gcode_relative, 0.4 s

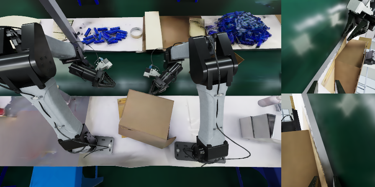R 257 -26 5, -62 63 -46, 32 -33 -89, 23. L 280 173 40, -16 -85 -50, -8 -49 87, 25. Camera 31 5 557, 37 4 -93, 7 -100 -2

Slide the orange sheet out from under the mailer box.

T1 G91 G1 X0.0 Y0.0 Z0.0 A-0.2 B-0.1 C-0.1 S21.6
T2 G91 G1 X0.0 Y0.0 Z0.0 A0.0 B0.0 C0.0 S25.7
